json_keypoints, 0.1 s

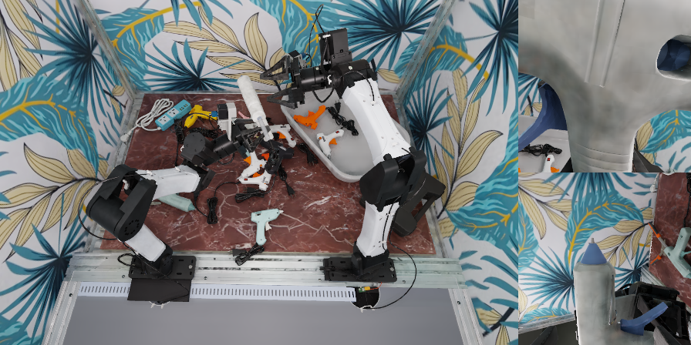R 382 -15 392, -1 97 -24, -6 -24 -97, 72. L 316 -5 318, 35 -89 29, -92 -26 29, 32. Camera -167 -9 928, 49 2 -87, 2 -100 -2
{"right": {"points": [383.0, -131.6, 421.3, 384.7, -4.1, 436.9, 379.4, -26.2, 347.8]}, "left": {"points": [274.5, 102.3, 283.7, 292.1, -11.6, 326.0, 340.0, 2.0, 311.0]}}

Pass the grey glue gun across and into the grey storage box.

{"right": {"points": [381.3, -99.0, 419.6, 384.8, 28.3, 436.1, 381.0, 6.9, 347.0]}, "left": {"points": [275.1, 102.7, 282.7, 308.1, -7.0, 319.7, 326.5, -1.6, 313.9]}}
